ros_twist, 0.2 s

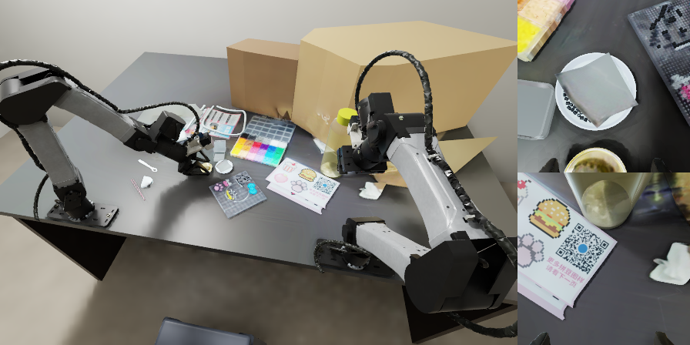R 175 -364 164, 44 7 -90, 19 -98 1, 63. L 233 83 24, 22 -68 -70, -95 -32 1, 58. Camera -326 -203 672, 65 12 -75, 18 -98 0

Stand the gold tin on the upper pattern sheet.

right_twist: {linear: {x: -0.001, y: 0.000, z: 0.000}, angular: {x: 0.00, y: -0.01, z: -0.01}}
right_gripper: {position: 0.063}
left_twist: {linear: {x: 0.000, y: 0.000, z: 0.000}, angular: {x: 0.00, y: 0.00, z: 0.00}}
left_gripper: {position: 0.058}
